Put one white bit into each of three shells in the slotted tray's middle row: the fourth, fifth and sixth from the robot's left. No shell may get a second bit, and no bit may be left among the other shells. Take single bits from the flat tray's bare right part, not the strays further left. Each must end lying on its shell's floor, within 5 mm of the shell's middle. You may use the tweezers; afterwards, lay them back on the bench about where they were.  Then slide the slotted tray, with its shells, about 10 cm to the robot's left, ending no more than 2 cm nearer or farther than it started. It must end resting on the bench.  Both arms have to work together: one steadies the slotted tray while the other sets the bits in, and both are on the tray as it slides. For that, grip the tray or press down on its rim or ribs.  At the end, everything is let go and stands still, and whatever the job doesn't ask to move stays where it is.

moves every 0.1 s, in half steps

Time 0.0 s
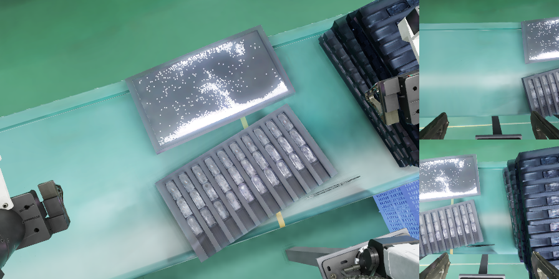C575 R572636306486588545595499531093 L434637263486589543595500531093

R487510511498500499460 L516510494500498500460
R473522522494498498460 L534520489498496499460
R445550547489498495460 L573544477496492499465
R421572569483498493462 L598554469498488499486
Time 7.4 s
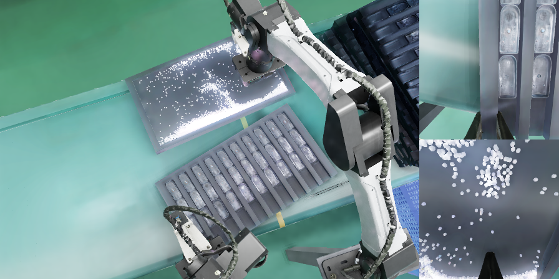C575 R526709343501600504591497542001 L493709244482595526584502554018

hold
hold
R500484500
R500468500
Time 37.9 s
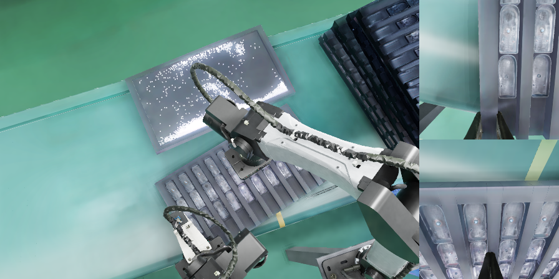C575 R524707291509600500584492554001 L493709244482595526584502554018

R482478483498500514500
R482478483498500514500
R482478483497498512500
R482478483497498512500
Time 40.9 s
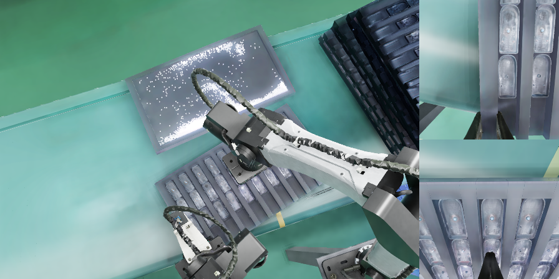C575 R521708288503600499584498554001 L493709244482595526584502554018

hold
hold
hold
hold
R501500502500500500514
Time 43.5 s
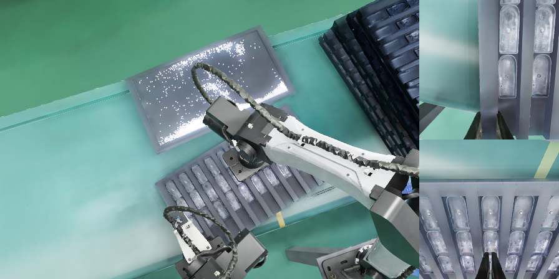C575 R521704289503600499584498554005 L493709244482595526584502554018

hold
hold
R510492494503500503520
R520484489505500504520 L500498500
R552482469512500508512
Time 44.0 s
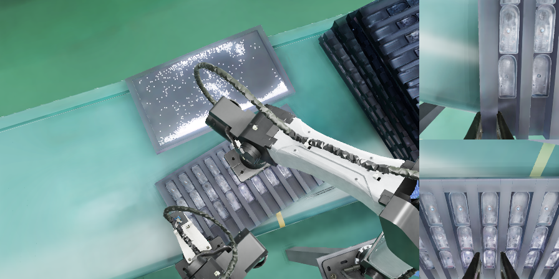C575 R522701288501600502584499554024 L493709244482595526584502554018

R580486452518500511500
R598502440522500512500 L500496500
R593510447525498515500 L500496500
R570524465525498515500 L500496500
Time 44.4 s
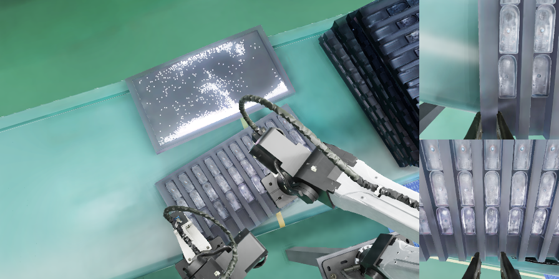C575 R538699277494599512584499554024 L493709244482595526584502554018

R552534477520500512500 L500496500
R524538494516500509500 L500496500
R510540501511500505500 L502496501
R500532506509500505500 L502496501
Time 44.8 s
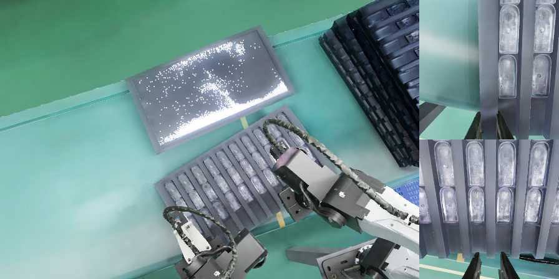C575 R544703274490598519584498553024 L493709244481595526584502554018

R496528507505500504500 L503496503
R496524507
R496524505
R500528500
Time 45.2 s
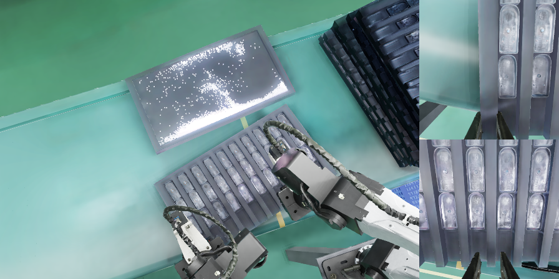C575 R543705275488597521585499553024 L493708244481595525584502554018

R502530499
R505528497
R505524497
R505522497
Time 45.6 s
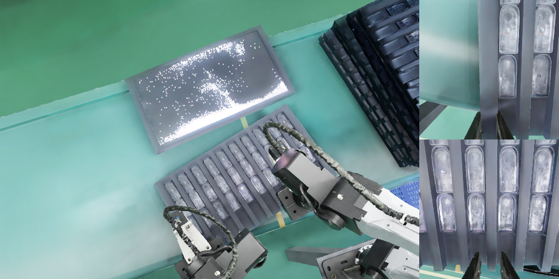C575 R543706275488597522585499553024 L493708244481595525584502554018

R505520497
R505522497
R505516497
R502510499
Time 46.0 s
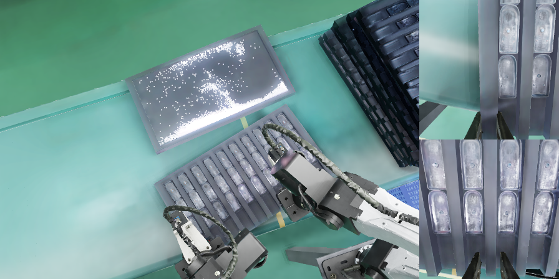C575 R544708275489597520585498553024 L493708244481595525584502554018

hold
hold
hold
hold
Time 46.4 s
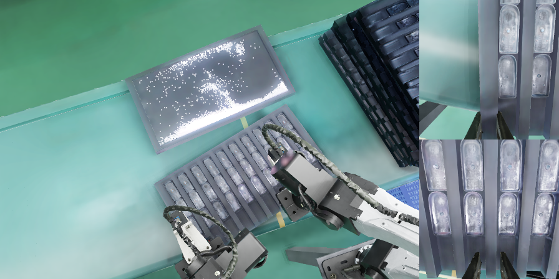C575 R543708275489597521584498554024 L493708244481595525584502554018

hold
R502500499501500498495
R502500499501500498495
R501500498500500500495
R502500499500500500495
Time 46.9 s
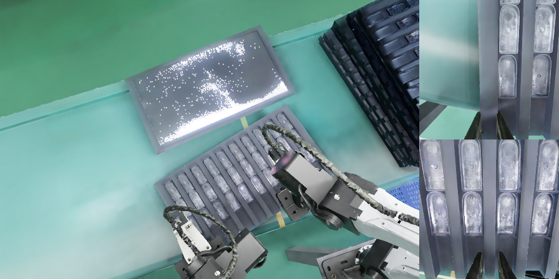C575 R544708275489597521584498553019 L493708244481595525584502554018

R501500498498500499495
R500498500500500500495
R498498499500500500495
R498498499500500500495
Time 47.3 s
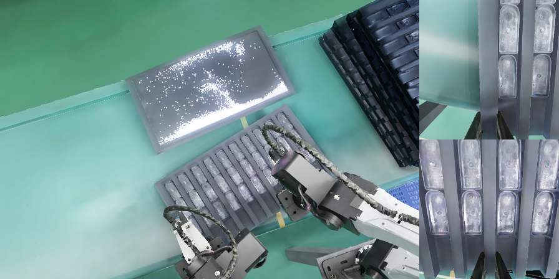C575 R544709275489597521584498553012 L493708244481595525584502554018

R500498500500500500495
R500498500500500500495
R500498500500500500495
R500498500500500500495
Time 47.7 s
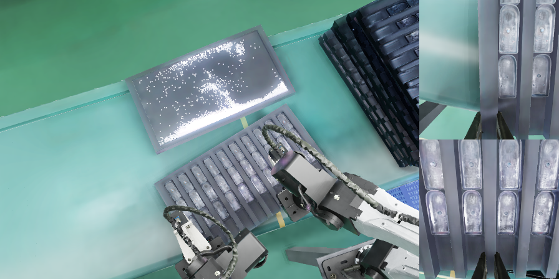C575 R544709275489597521584498553011 L493708244481595525584502554018

R498496499500500500508 L496500499
R494494498 L494500498
R490494497 L489500495
R485494496 L483500493
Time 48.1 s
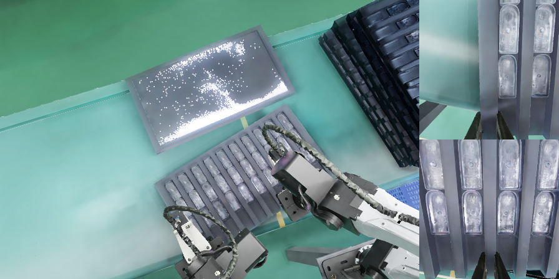C575 R544708275489597521585498553011 L493708244481595525584502554018

R477494494 L476500489
R469494491 L470502490
R467496493 L466504488
R467496493 L465504490
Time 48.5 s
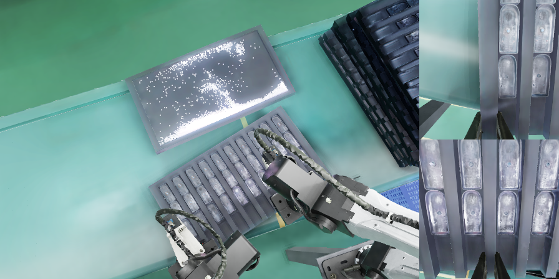C575 R540708273490597521584497554011 L490708242482595525584502554018

R467496493 L465504490
R467496493 L463504490
R465496492 L463504490
R465496492 L463504490
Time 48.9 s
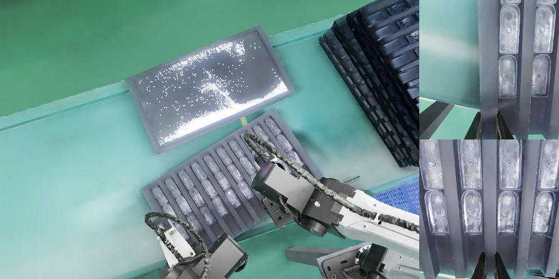C575 R536708272490597521584497553011 L485708241482595525584501554018

R465496492 L464504488
R467496493 L466506488
R467496493 L466506488
R467496493 L465506490
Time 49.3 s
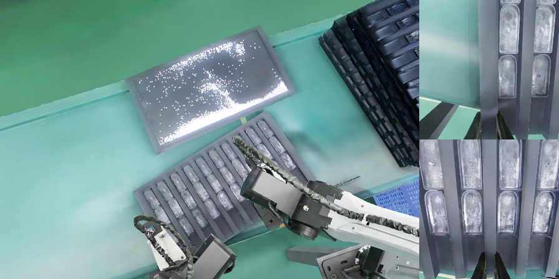C575 R532708271490597521584497554011 L481708239482595525584501554018

R465496492 L463506490
R465496492 L464506488
R467496493 L464506488
R467496493 L466506488
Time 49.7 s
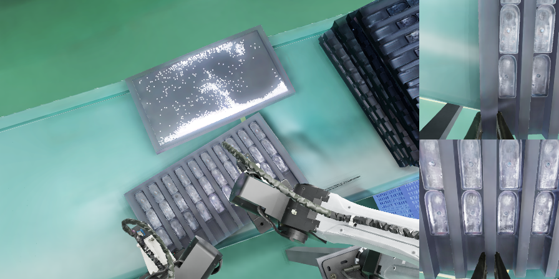C575 R527708269490597521584498554011 L477707238483595525584501554018

R476498496 L475508491
R479498494 L478508490
R481498495 L480508490
R478498496 L477508492
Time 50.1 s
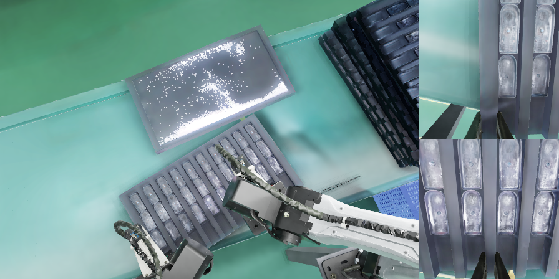C575 R525708268489597521584498554011 L474707237482595525584501554018

R476498496 L475510491
R478500496 L477510492
R483500495 L482510491
R487500496 L486510492
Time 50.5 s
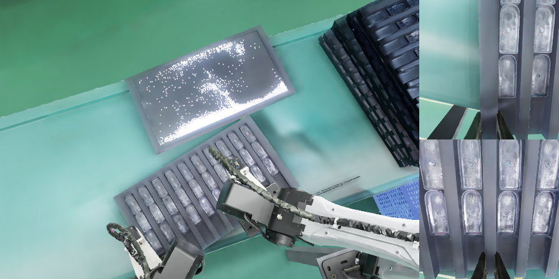C575 R522708268490597521584498554011 L472707237483595526584501554018

R488500497 L488512492
R490500499 L489512495
R490500499 L489512495
R492500500 L491510495
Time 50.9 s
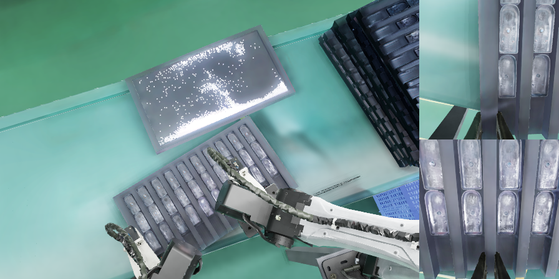C575 R522708268490597521584497554011 L471707237483595526584501554018

R492500500 L491510493
R492500500 L491510493
R492500500 L491510493
R494500500 L493508496
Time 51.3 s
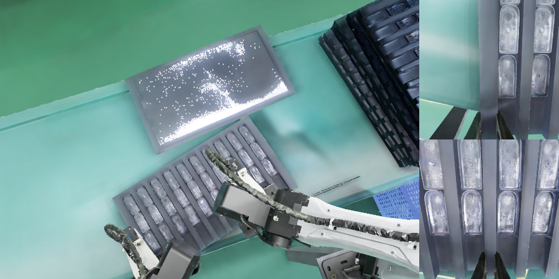C575 R521709267491597521584496554011 L471708236483595526584500554018

R494498500 L495506496
R496498501 L495504496
R496498501 L495502495
R496498501 L495502495
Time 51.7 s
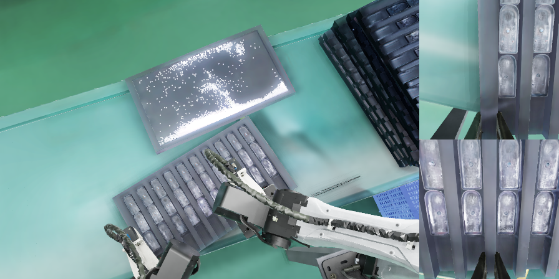C575 R521709267491597522584496553011 L471708236483595526584500554018

R496498501 L497502495
R496498501 L497502495
R496498501 L497502495
R496498501 L497502495
R498498501 L497502497
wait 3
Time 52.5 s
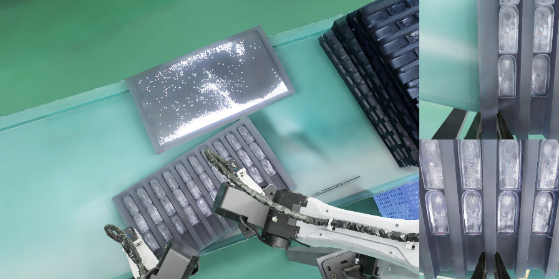C575 R521709267490597522584496554011 L470709236483595526584501554018

R498498501499500502517 L500500500500500500516
R498498501499500502517 L500500500500500500516
R500498500500500500511 L502500501500500500510
L504500501
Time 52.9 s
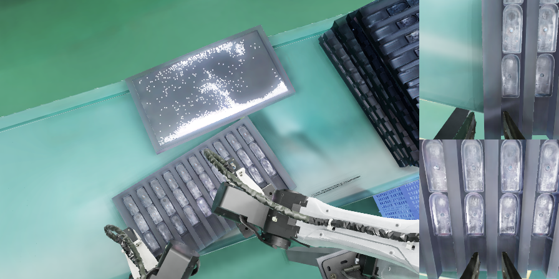C575 R520708268489597522584497553027 L470709236481595526584502554033

R504500499 L504500501
R504500499 L504498501
R504486499 L504484501
R504472499 L504472501
R504446499 L503444503
R505426497 L506418508
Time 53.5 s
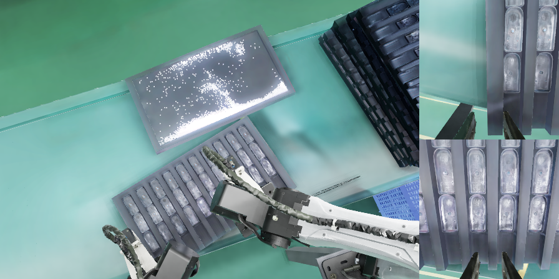C575 R520705268489597522584497553027 L469707235480595524584504554033

R509426496 L506416508
R514438495 L502430499
R521470493496500493500 L496460491
R523490492496500491500 L496478491
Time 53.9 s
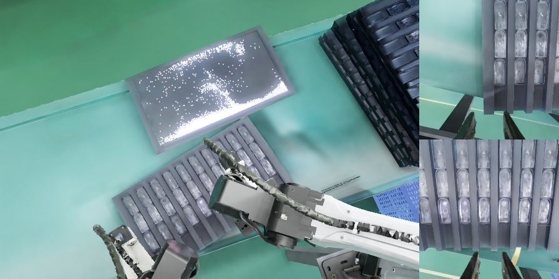C575 R518694268488597523584498553027 L470695236482595527584501554033

R519500493498500493500 L499488496
R512498493 L504488501
R509498498 L505488505
R507498498 L507490506
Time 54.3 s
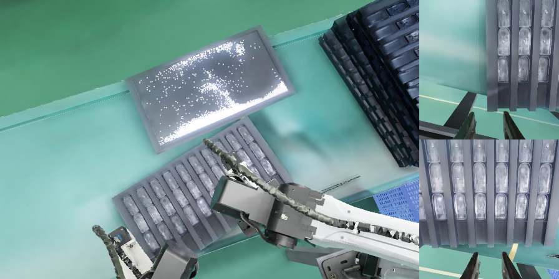C575 R520694268490597522584497554027 L469695236481595526584502554033

R504498499 L505494505
R504498499 L503496503
hold
hold
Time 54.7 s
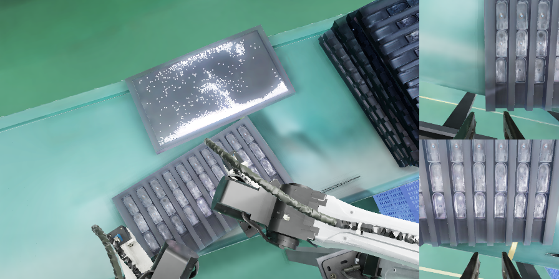C575 R520694268490597522584497554027 L470694236482595526584501554033

hold
hold
hold
hold
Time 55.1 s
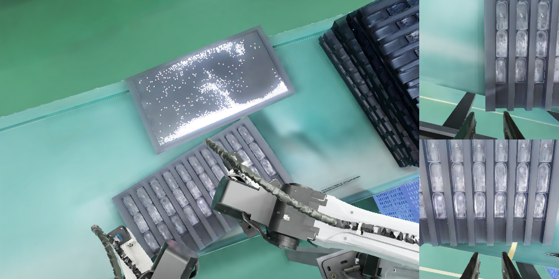C575 R520694268490597522584497554027 L470694236482595526584501554033

hold
hold
hold
hold
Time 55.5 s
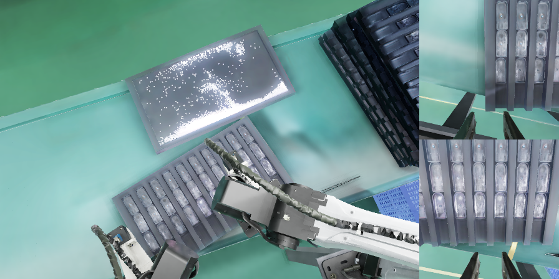C575 R520694268490597522584497554027 L470694236482595526584501554033

hold
hold
hold
hold
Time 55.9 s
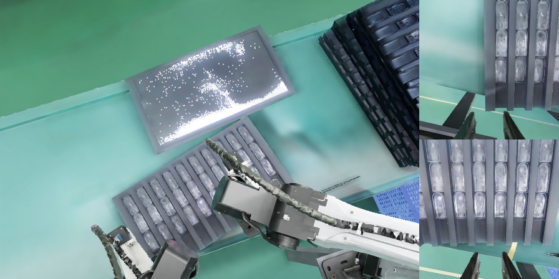C575 R520694268490597522584497554027 L470694236482595526584501554033

done
